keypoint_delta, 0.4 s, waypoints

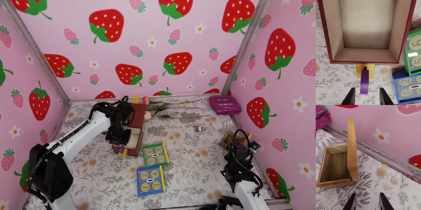R 401 711 321, 62 55 55, 63 6 -77, 31. L -176 666 366, 0 100 3, 99 0 -13, 32. Camera 810, 0 73 68, 100 0 0

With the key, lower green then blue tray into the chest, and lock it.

R500492510490473525502479523 L499502496498500486498500490
